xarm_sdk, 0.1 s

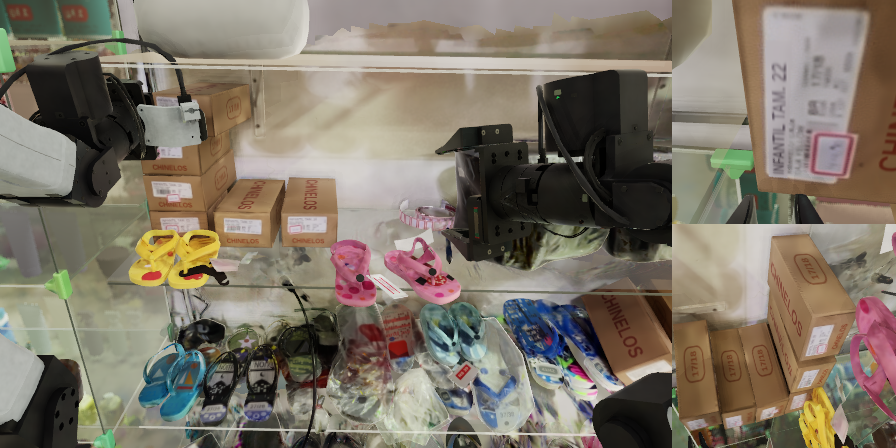R 254 -133 162, 84 46 -29, -26 -12 -96, 97. L 393 284 241, 99 4 16, 16 -1 -99, 15. Camera -245 8 336, 92 0 -40, 1 -100 2
right.set_servo_cartesian([254.0, -132.8, 162.1, -106.7, 1.1, -61.6])
right.set_gripper_position(842)
left.set_servo_cartesian([392.8, 283.8, 241.1, -81.0, -1.0, -88.0])
left.set_gripper_position(134)

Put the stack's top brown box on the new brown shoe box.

right.set_servo_cartesian([243.0, -125.5, 142.8, -109.0, 0.2, -57.0])
right.set_gripper_position(850)
left.set_servo_cartesian([370.9, 245.1, 227.2, -84.4, -0.1, -79.6])
left.set_gripper_position(452)
